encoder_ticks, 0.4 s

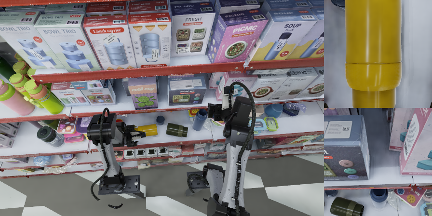R joints -18 51 65 -49 -15 -10, 271 -272 504, 83 0 -56, 0 -100 0, 93. L joints 1 121 27 33 24 85, 315 167 99, 46 -40 -79, -88 -9 -47, 93. Camera -119 -1 1181, 50 -1 -87, -5 -100 -2
1845,2629,2788,1488,1878,1936,93,2057,3422,2360,2426,2321,3017,93

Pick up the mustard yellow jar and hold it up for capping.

1845,2629,2788,1488,1878,1936,93,2054,3438,2358,2462,2354,3014,93
